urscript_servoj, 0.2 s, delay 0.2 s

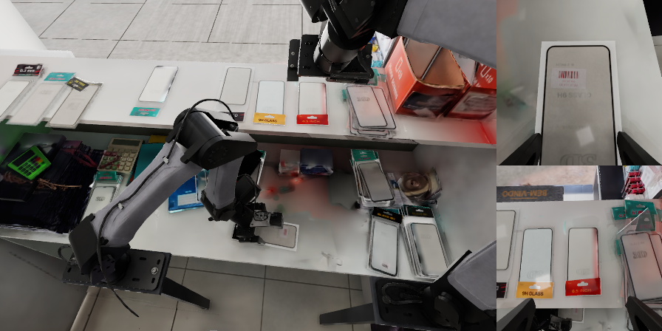R joints 41 99 96 -56 24 35, 362 -79 481, 61 1 -79, 0 -100 -1, 91. L joints -45 157 51 42 27 43, 190 18 16, -5 -58 -82, -100 8 1, 75. Camera -71 0 804, 53 10 -84, 12 -99 -5
servoj([0.7146, 1.7209, 1.6758, -0.9852, 0.4136, 0.6084]) # right
rq_move(3) # right
servoj([-0.7913, 2.7483, 0.8871, 0.7358, 0.4627, 0.7448]) # left
rq_move(47) # left

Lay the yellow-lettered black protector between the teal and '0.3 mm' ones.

rq_move(1) # right
servoj([-0.7936, 2.5930, 0.8133, 0.6719, 0.4612, 0.7434]) # left
rq_move(62) # left
